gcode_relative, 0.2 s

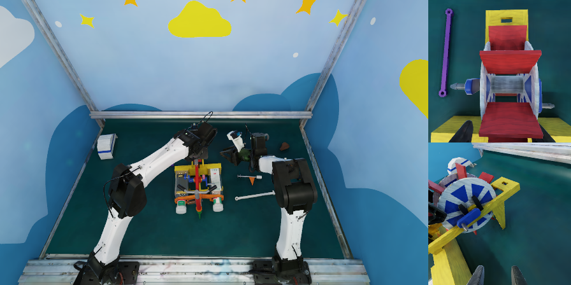R 471 -116 89, 41 83 -37, 80 -53 -28, 26. L 444 15 120, 50 7 -86, 8 -100 -4, 55. Camera -99 -61 871, 63 -1 -78, -1 -100 0

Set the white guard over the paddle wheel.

T2 G91 G1 X1.5 Y6.0 Z20.5 A-0.6 B0.7 C-1.5 S54.9
